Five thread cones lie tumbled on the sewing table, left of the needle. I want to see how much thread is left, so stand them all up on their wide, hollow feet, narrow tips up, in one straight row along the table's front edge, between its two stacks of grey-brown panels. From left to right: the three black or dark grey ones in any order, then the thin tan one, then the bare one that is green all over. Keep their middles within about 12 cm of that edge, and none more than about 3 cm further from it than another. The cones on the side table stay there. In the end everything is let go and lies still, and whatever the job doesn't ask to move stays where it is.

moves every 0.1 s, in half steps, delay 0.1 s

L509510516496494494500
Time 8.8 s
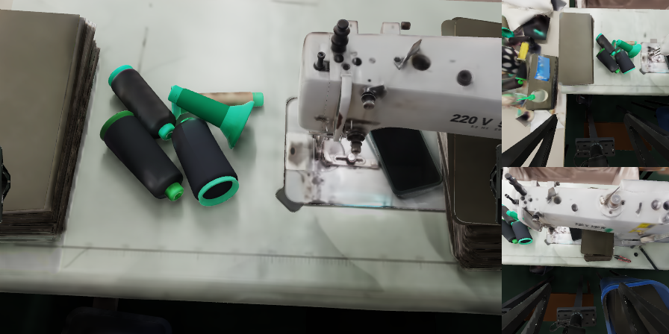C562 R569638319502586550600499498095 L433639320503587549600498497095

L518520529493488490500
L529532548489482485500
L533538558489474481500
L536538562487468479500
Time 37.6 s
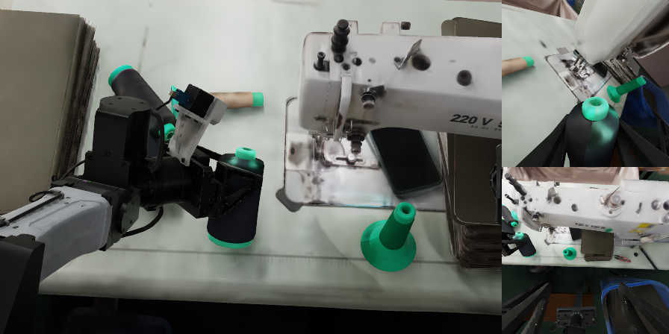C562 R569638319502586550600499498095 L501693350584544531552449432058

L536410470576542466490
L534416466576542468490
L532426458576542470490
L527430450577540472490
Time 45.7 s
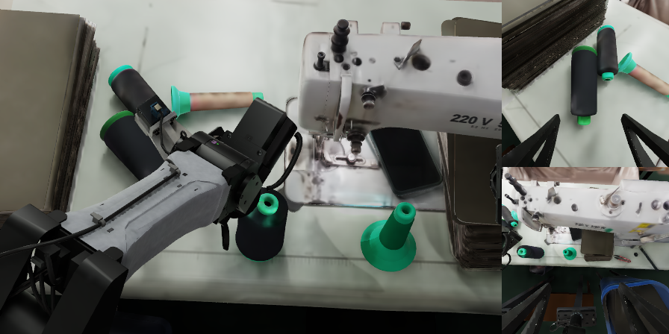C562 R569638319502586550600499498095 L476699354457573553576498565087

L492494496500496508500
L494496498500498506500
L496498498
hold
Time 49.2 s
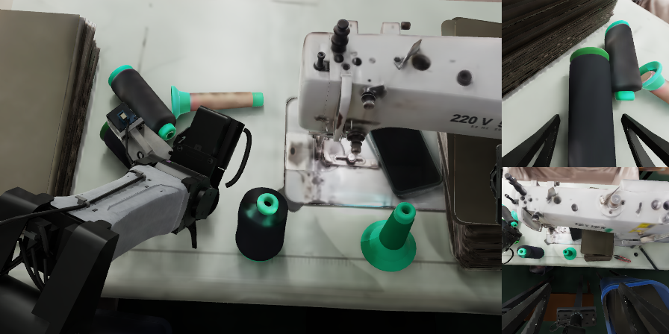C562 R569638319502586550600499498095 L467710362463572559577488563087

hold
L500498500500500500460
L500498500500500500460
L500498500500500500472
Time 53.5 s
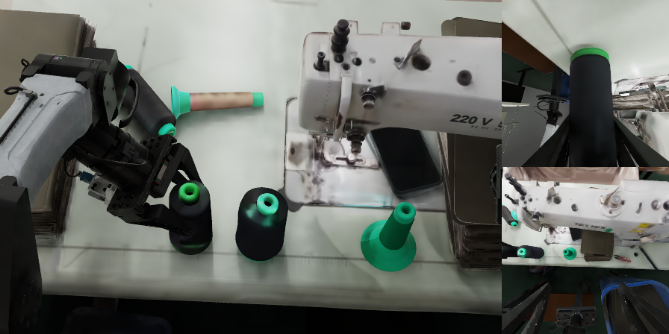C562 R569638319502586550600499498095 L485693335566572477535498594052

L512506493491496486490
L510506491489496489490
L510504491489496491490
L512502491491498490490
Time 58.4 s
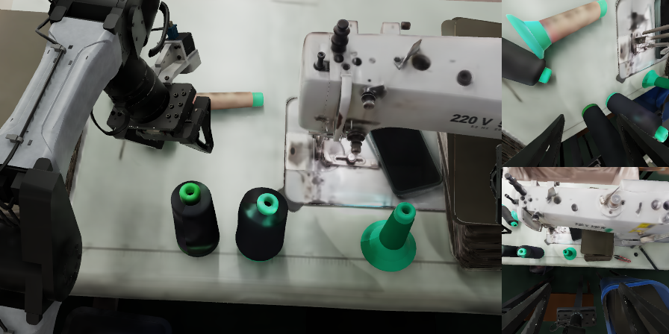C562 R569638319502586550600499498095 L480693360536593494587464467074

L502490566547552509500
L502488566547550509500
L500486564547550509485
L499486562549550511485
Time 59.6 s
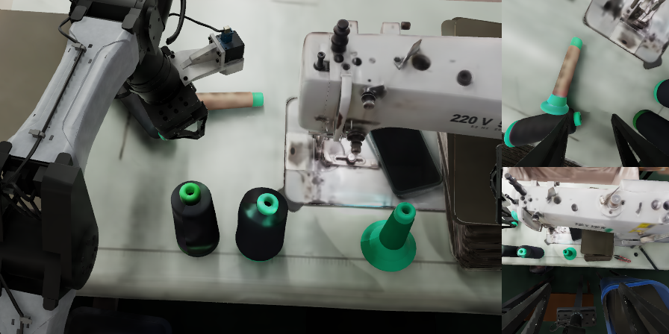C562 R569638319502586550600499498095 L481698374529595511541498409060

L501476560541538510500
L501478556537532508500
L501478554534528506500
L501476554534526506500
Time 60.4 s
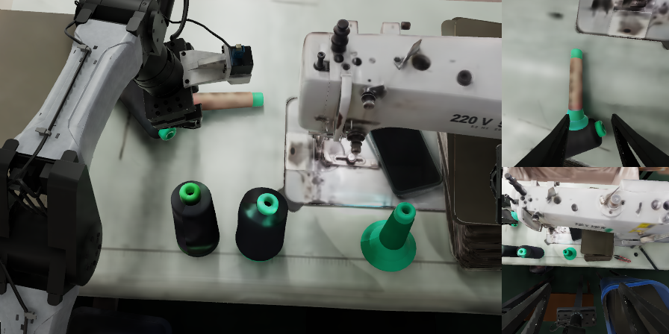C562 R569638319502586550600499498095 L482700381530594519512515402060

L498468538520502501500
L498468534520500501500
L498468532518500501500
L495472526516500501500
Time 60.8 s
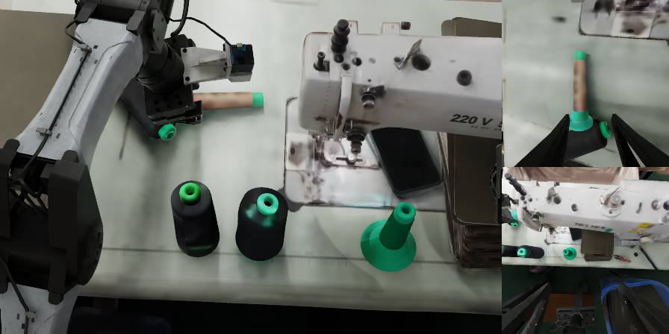C562 R569638319502586550600499498095 L483699382530593521510518402060

L497474520512500499500
L499476514510500499500
L500480508506500500500
L500484504
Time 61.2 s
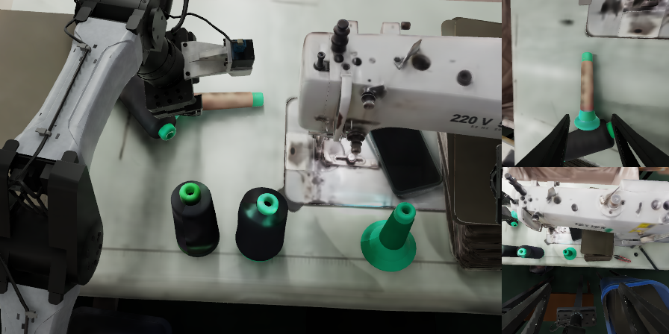C562 R569638319502586550600499498095 L483698385530592525510523403060

L500486500
L500490498
L500498494
L500498494
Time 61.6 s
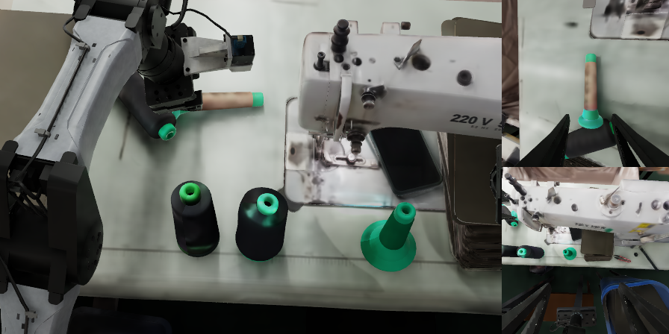C562 R569638319502586550600499498095 L483697386530591527510525404060

L500496494
L500496496
L500496496
L500496498
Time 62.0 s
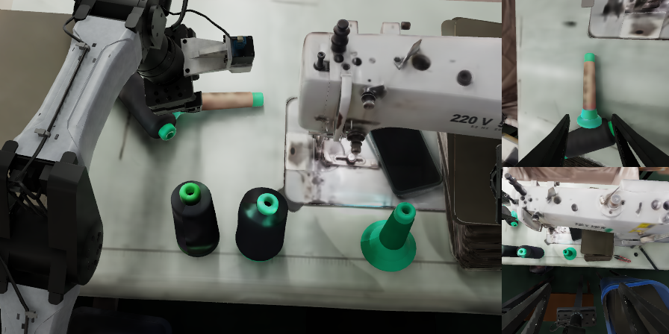C562 R569638319502586550600499498095 L483697386530592526510524404060

L500496500
hold
hold
hold
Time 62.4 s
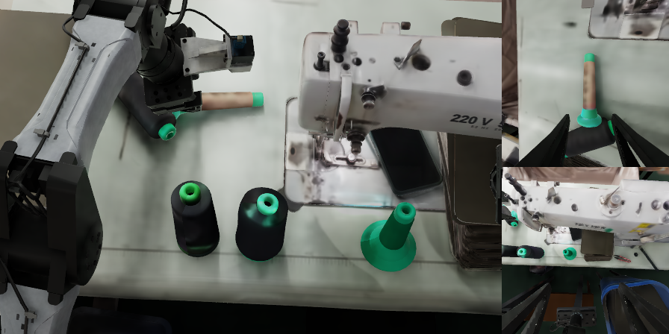C562 R569638319502586550600499498095 L483696386530592526510525404060

hold
L502520506498498500500
L507538514496498500500
L511554517494498502500
L511568519492498502500
L509586512486498503500
L510592501484498503500
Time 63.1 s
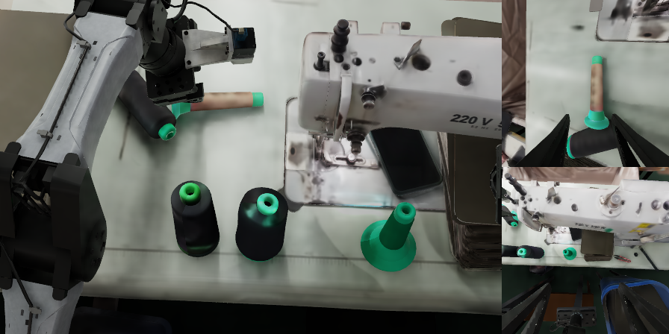C562 R569638319502586550600499498095 L483696389530591529510527404060

L510582499486498503500
L512568499488498503500
L512564501490498503500
L508558502490498503500
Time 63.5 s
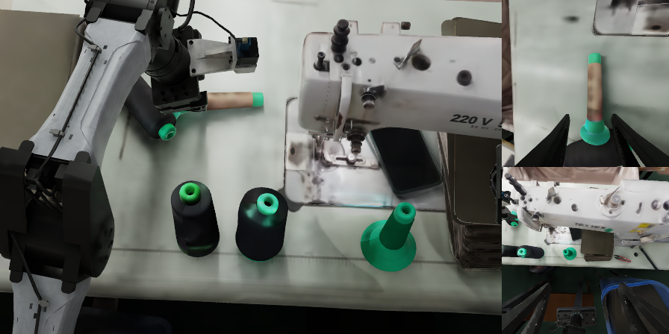C562 R569638319502586550600499498095 L484702390530592526509524403060

L506562498488496503500
L506562500488496503500
L508566498488496503500
L508564496488498503500
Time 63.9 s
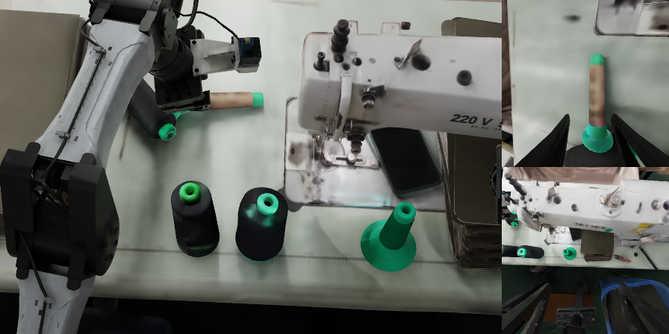C562 R569638319502586550600499498095 L485704391529592526509524403060

L506560492488498503500
L504554494490498503500
L504550494490498503500
L504550494490498503500
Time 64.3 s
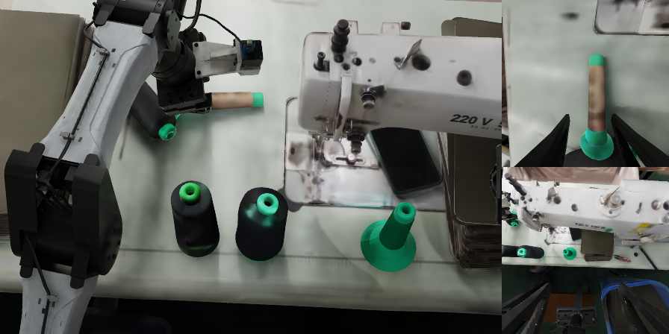C562 R569638319502586550600499498095 L485705391529592525509523403060

L504550496490498503500
L502546494490498503500
L502532494492498502500
L500510496
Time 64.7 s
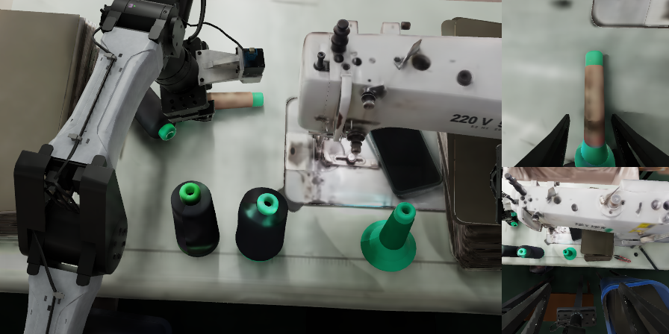C562 R569638319502586550600499498095 L486710391528593522509520403060

L500496502
hold
hold
hold
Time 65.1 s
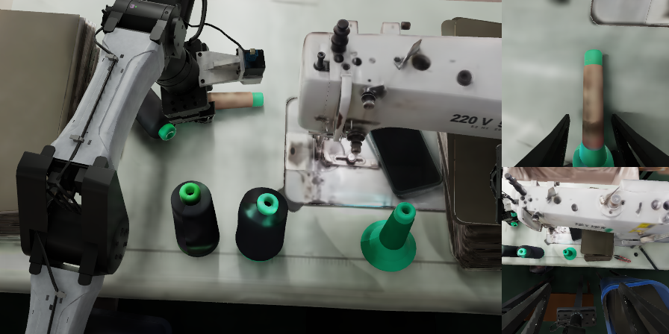C562 R569638319502586550600499498095 L486711390528594521510519402060

hold
hold
hold
hold
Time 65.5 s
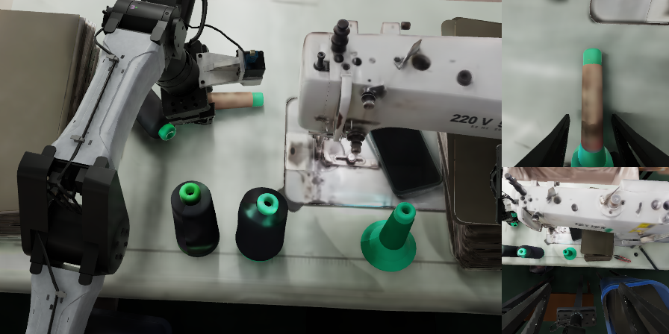C562 R569638319502586550600499498095 L486712390528594521510519402060

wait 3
L500498500502500500463
L500498500502500500463
L500498500500500500482
L500498498500500500483
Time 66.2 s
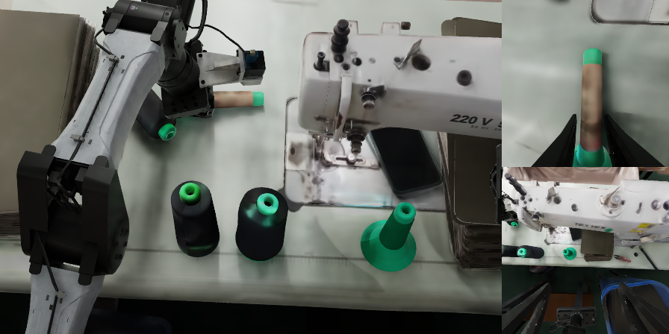C562 R569638319502586550600499498095 L486712390528594522510519402040

L500496498500500500483
L500498498500500500483
hold
hold
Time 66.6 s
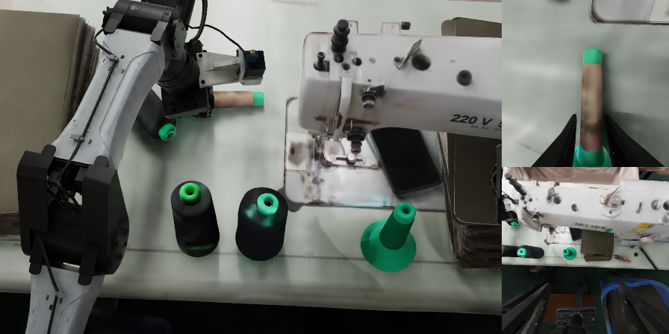C562 R569638319502586550600499498095 L486712390528594522510519402040

hold
hold
hold
hold
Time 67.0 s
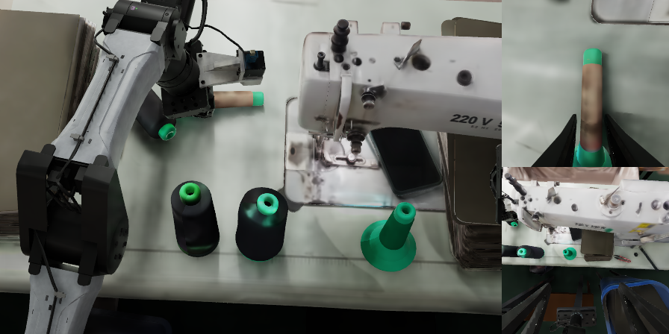C562 R569638319502586550600499498095 L486712390528594522510520402040

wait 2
L500484500502500498490
L500470502506500498490
L498440498508496498490
L498414496510494495490
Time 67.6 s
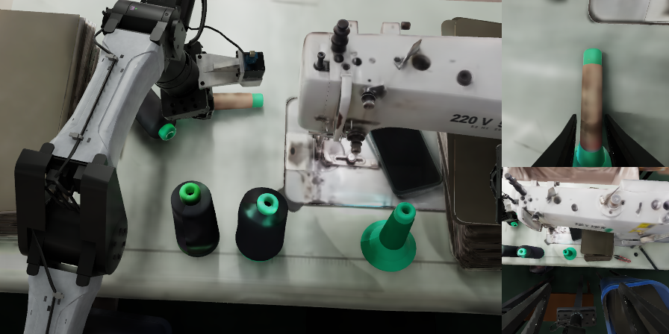C562 R569638319502586550600499498095 L485712389527594520510518402040

L491400486506484498490
L482396473498476498490
L473416455492470500490
L465440442488468501490
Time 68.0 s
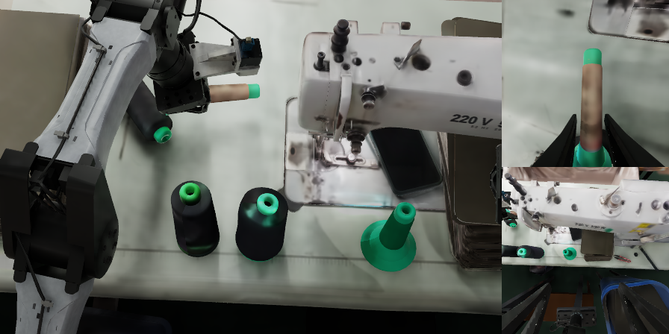C562 R569638319502586550600499498095 L484701385526594521517517403040

L458466434486470499490
L455476444492472494490
L455484456498472492490
L452490465501470490490
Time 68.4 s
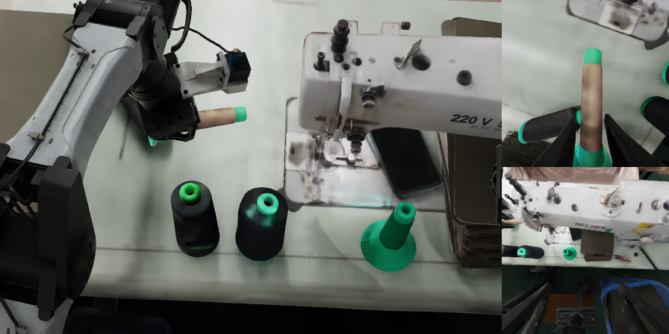C562 R569638319502586550600499498095 L478698370522597511529504404040

L456496472505470488490
L462500474505472486490
L482490497509482487490
L490498507511486487490
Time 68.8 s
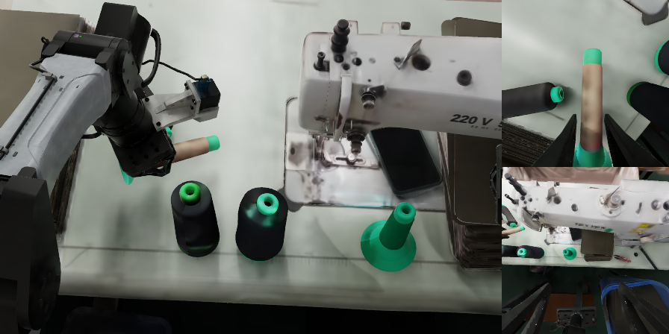C562 R569638319502586550600499498095 L470702359521597508542498409040

L497506512513488487490
L494514502509488487490
L497500512509492489490
L499496526513494489490
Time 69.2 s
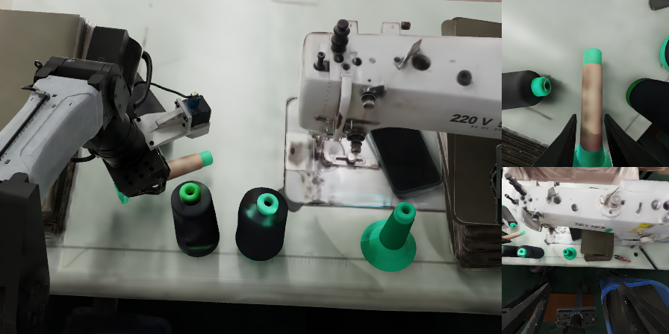C562 R569638319502586550600499498095 L468707355522597507547496412040

L504494530514496491490
L503500524512496491490
L501500524512498491490
L501502522510498491490
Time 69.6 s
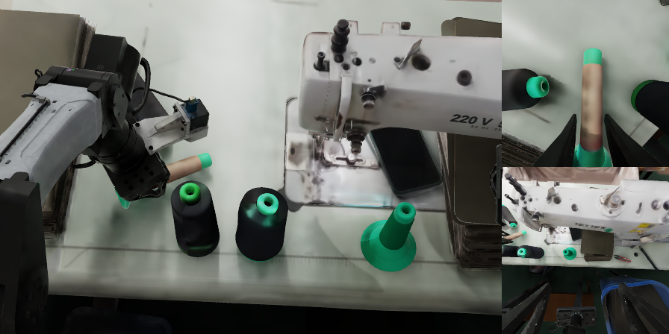C562 R569638319502586550600499498095 L468709355523597509548497412040

L501502522510498491490
L501502522510498491490
L501504522508498492490
L501500520508498494490
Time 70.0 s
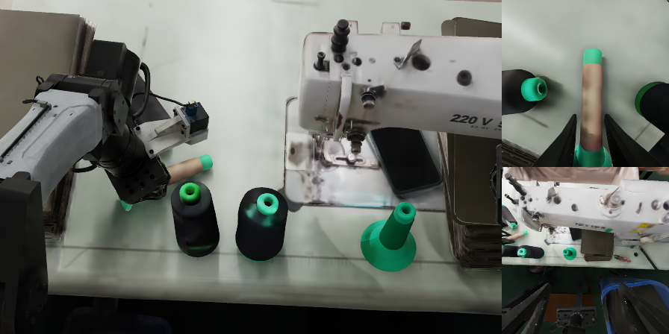C562 R569638319502586550600499498095 L468711356524596511548498412040

L499498518506498496490
L499498516504498496490
L497498514504498496490
L497498514504498496490
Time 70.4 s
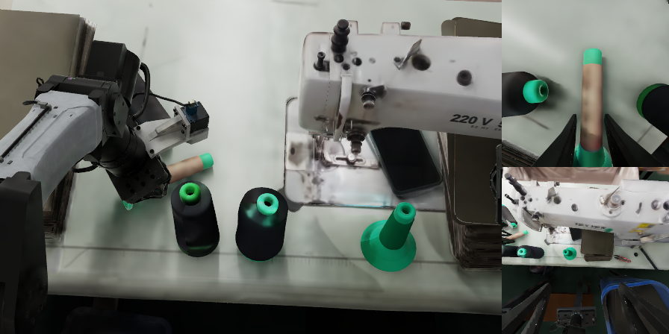C562 R569638319502586550600499498095 L469711356524596512548499412040

L497498514504498496490
L499498512
L501498512
L502500508
L504500506
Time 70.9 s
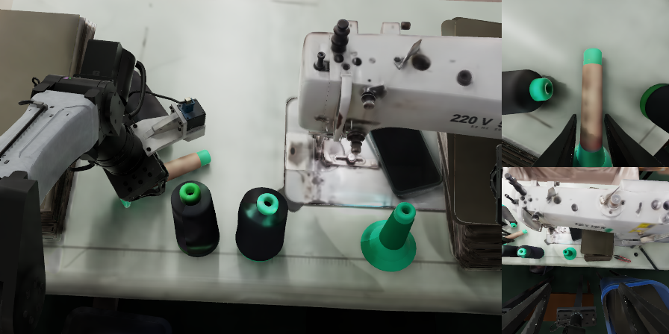C562 R569638319502586550600499498095 L468711357525596513549499413040

L502500506
L502500504
hold
hold
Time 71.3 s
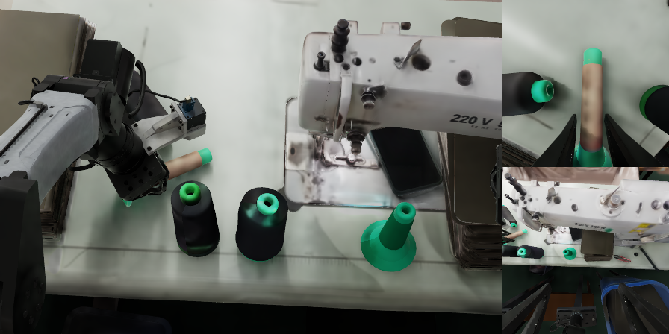C562 R569638319502586550600499498095 L468711358526596514549499413040

L500502502500500500524
L500502502500500500524
L500500500500500500518
hold
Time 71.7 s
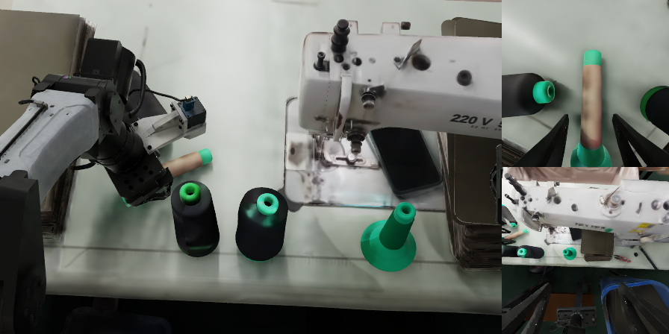C562 R569638319502586550600499498095 L468711358526596514549499413063

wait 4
L498486498
L496472496
L494444494498500504500
L492420492496500508500
L498418496493500524500
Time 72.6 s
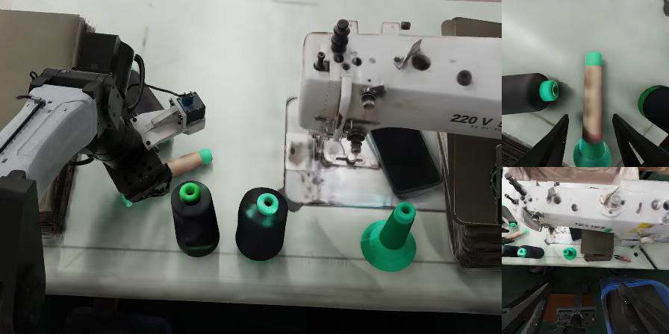C562 R569638319502586550600499498095 L468708359526596513549499413063

L504430494490498539500
L510454491487498547500
L515488481481498547500
L503512474476496545500
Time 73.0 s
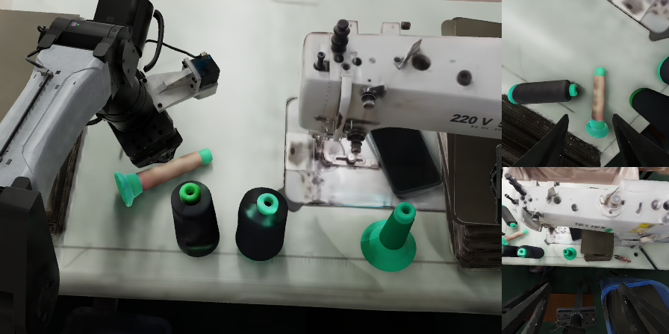C562 R569638319502586550600499498095 L472694364515598516549507413063

L486514473480494537500
L485504479486494533500
L489496485490496531500
L497494490492498531500
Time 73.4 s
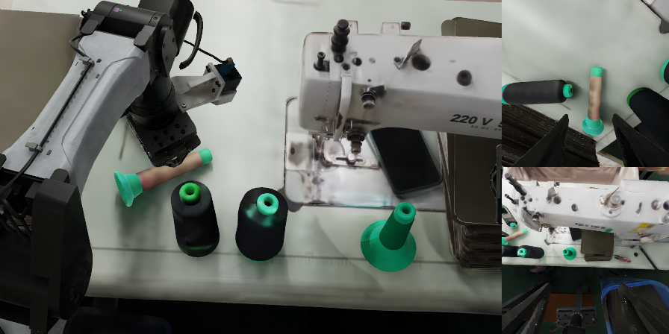C562 R569638319502586550600499498095 L473696363501600509550507414063

L503498490492500531500
L503500486492500531500
L495502482491498525500
L487500481493498520500
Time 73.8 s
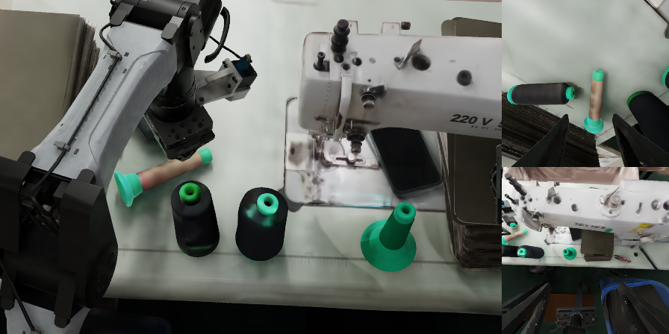C562 R569638319502586550600499498095 L476695364492599508549511413063

L483500483495498516500
L485500487497500512500
L489500491497502510500
L489500491497502510500
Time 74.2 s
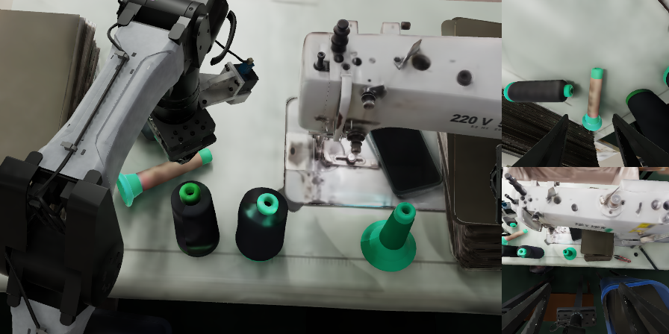C562 R569638319502586550600499498095 L476695363488599506550511414063

L491500490498502508500
L496500494498502506500
L500502496
L502502496
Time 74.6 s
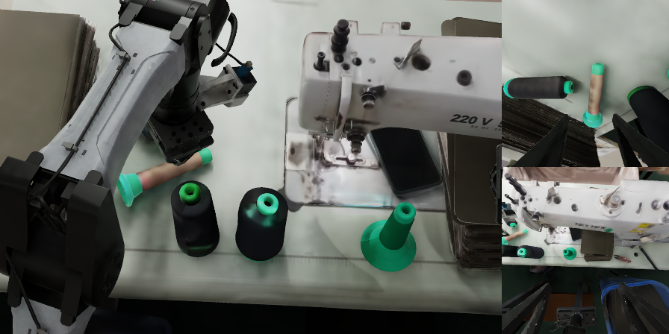C562 R569638319502586550600499498095 L474695363485599505549512414063

hold
hold
hold
hold
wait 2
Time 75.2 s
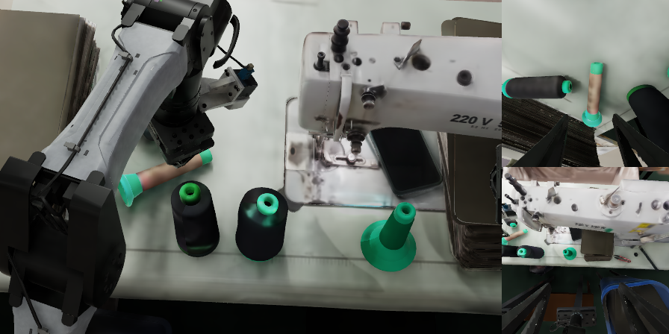C562 R569638319502586550600499498095 L474695362484599505548512413063

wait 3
L500512498496500502493
L502528494490500505493
L495548490484500507500
L489556487482500507500
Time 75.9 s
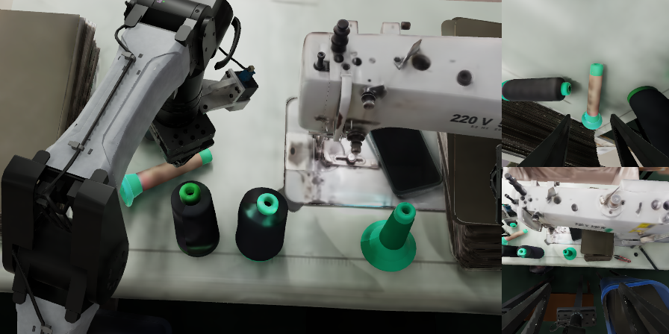C562 R569638319502586550600499498095 L475698362483599502548510413057

L487548487484500507500
L485538489486500505500
L485530491488500505500
L486526493490500505500
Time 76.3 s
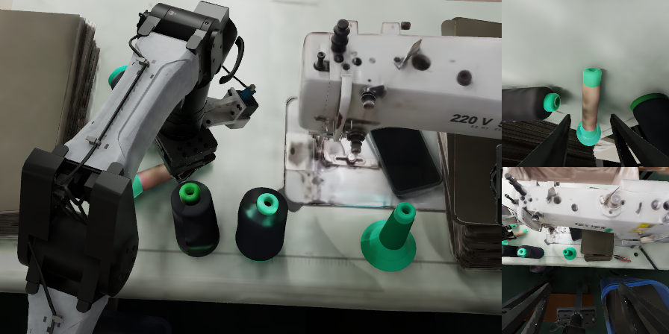C562 R569638319502586550600499498095 L474706360480598494548505412057

L488520495490500505500
L488512495492500502500
L488512495492500502500
L485512491492500502500
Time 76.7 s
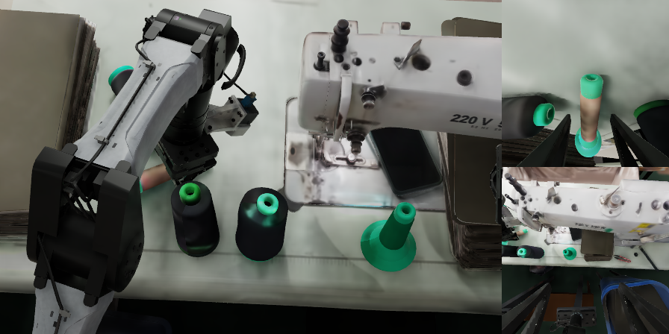C562 R569638319502586550600499498095 L474710360479597491548502412057

L484516493492500502500
L484516493492500502500
L484512495492500502500
L486508495494502502500
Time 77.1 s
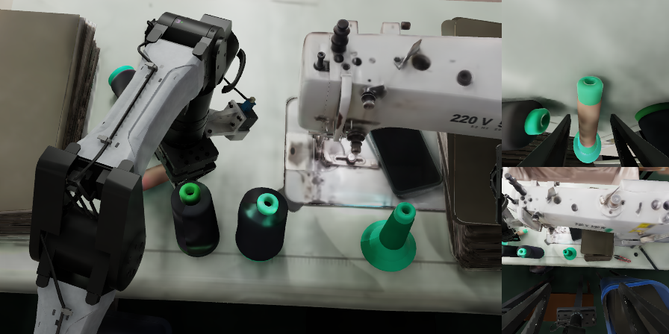C562 R569638319502586550600499498095 L474712359478597489548501412057

L486502497
L486498495
L486498495
L486498495
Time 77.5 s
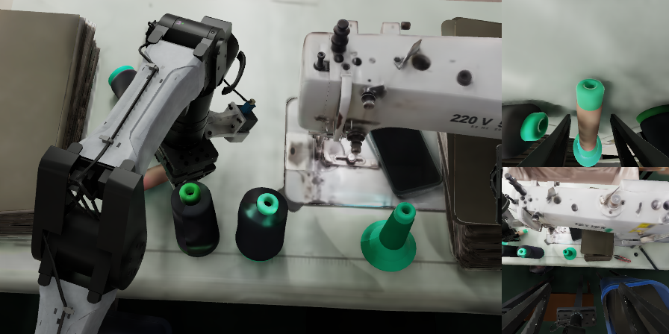C562 R569638319502586550600499498095 L473713360478597488548500412057

L488498495
L490500495
L496498496
L500496498
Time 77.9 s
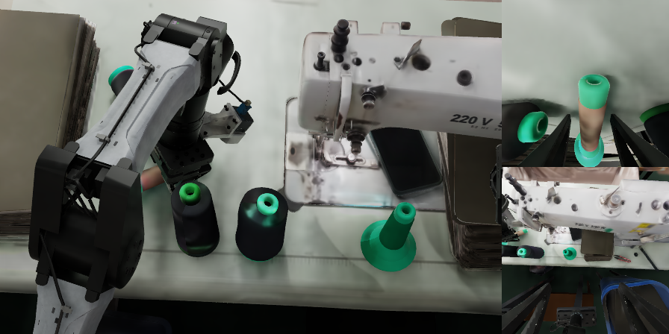C562 R569638319502586550600499498095 L472713359478597487547499412057

L500496498
hold
hold
L502494504
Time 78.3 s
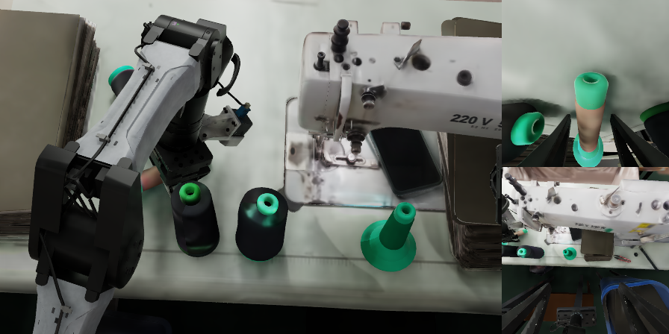C562 R569638319502586550600499498095 L471713358477596486547498412057

L502494504
L502494504
L502494504
L502494504
L502494504
L502494504
L502494504
L502496504
L502496504
L502496502
L502496502
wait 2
L502498502500498500465
L502498502500500500465
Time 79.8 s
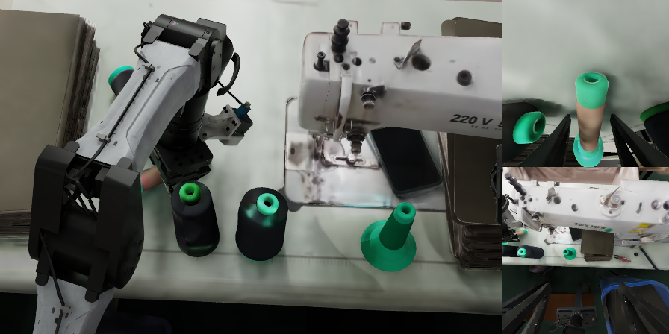C562 R569638319502586550600499498095 L472713359477596486547499412057

L500498500500500500483
L498506492496500500487
L498508492496500500487
L498508492496500500487
